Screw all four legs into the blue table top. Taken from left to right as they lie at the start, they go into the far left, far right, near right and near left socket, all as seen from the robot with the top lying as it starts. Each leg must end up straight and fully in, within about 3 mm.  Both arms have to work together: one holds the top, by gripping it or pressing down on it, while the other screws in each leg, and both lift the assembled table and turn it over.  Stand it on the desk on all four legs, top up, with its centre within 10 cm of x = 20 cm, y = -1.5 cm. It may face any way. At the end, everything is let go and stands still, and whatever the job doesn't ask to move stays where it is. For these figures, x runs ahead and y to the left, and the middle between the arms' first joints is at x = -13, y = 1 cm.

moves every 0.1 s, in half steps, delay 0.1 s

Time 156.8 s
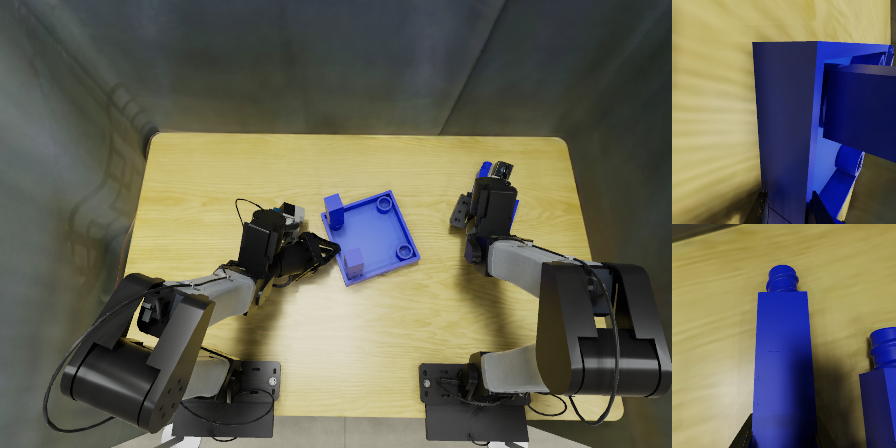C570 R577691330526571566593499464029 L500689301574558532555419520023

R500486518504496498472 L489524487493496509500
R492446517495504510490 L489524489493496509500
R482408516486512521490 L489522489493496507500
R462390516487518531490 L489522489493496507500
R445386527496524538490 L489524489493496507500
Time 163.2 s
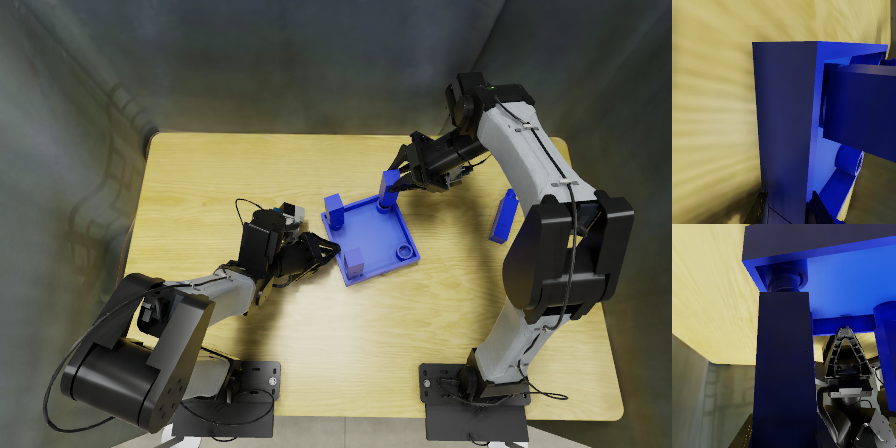C570 R524662326431572490515501401029 L500689301574558532555419520023

R496506496 L489522489493496507500
R496506496 L489524489493496507500
R496506496 L489524489493496509500
R496506496 L489524487493496509500
R496504496 L489524489493496509500
R498504498 L489522489493496507500
L489522489493496507500
L489522489493496507500
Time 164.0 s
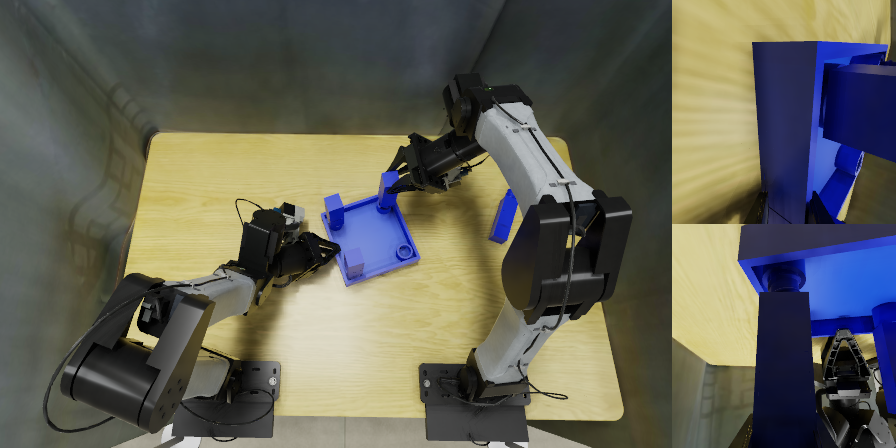C570 R523663325432573489516500401029 L500689301574558532555419520023

L489524489493496509500
L489524489493496509500
L489522489493496507500
L489522489493496507500
L489522489493496507500
L489524489493496509500
R502506500 L489524489493496509500
R502510500 L489522489493496507500
R502516500 L489522491493496507500
R502522498 L489522489493496507500
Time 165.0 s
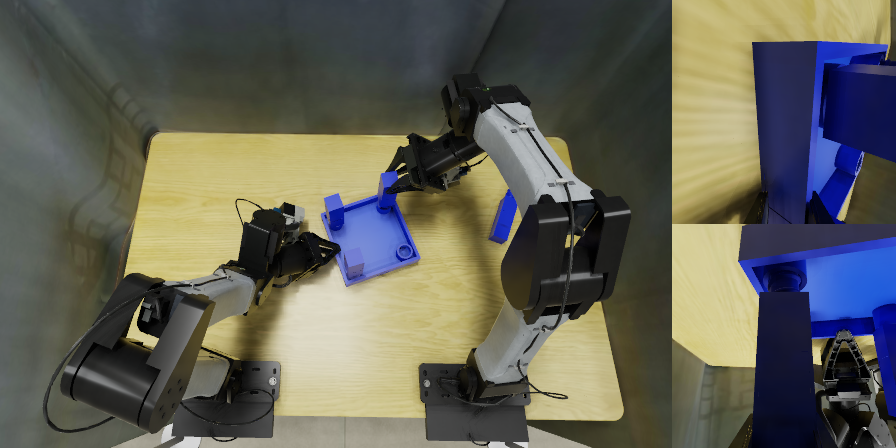C570 R523663325432573489517501401029 L500689301574558532555419520023

R504524500 L489524489493496507500
R504522500 L489524489493496509500
R504514498 L489524487493496509500
R504508498 L489524489493496509500
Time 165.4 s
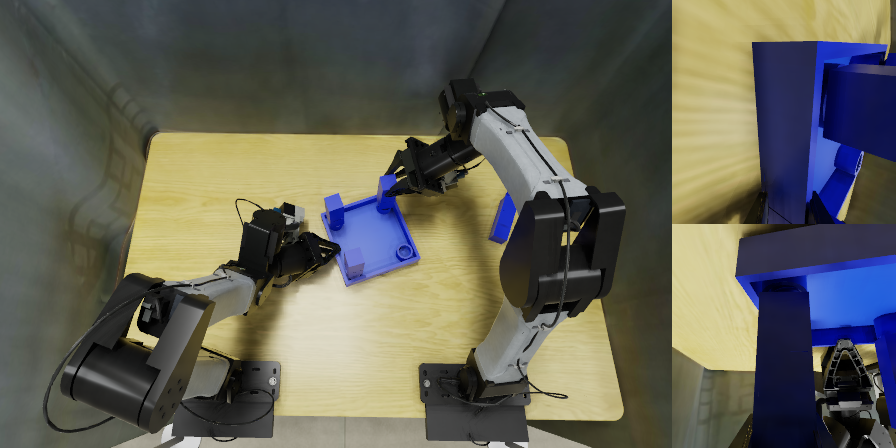C570 R523666325433573489517500401029 L500689301574558532555419520023

R504502498500500502540 L489522489493496507500
R504498498500500502540 L489522489493496507500
R502498498505494486536 L489522489493496507500
R500496498509490473508 L489524489493496509500
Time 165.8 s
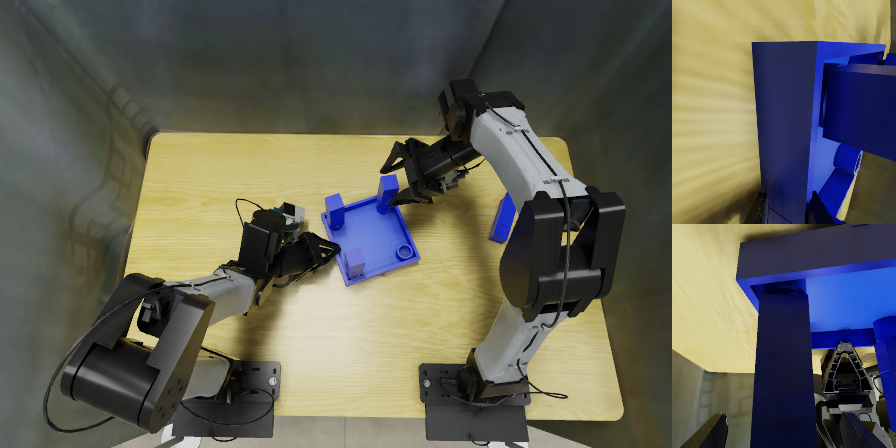C570 R523667325434574489517500401069 L500689301574558532555419520023

R502492502514486463500 L489524489493496509500
R501484506518486458500 L489522489493496507500
R505482511520486456500 L489522491493496507500
R509480509521488454500 L489524489493496507500
